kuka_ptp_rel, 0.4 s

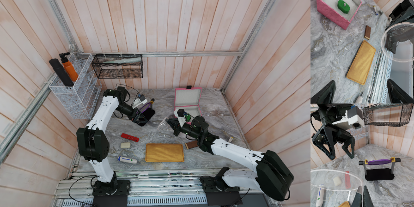R joints 38 71 35 29 -17 5, 287 -18 246, 57 81 -14, 80 -58 -13, 3. L joints -9 103 99 -84 50 43, 310 121 238, -12 -76 -64, -76 -35 55, 79. Camera -115 59 895, 63 -1 -78, -3 -100 -1

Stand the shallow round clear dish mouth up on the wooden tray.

R: PTP_REL {A1 4.19, A2 0.64, A3 5.82, A4 -16.03, A5 6.67, A6 5.73}
R: GRIP(0.0)
L: PTP_REL {A1 1.86, A2 -1.70, A3 -5.02, A4 2.93, A5 -9.25, A6 9.66}
L: GRIP(74.7)
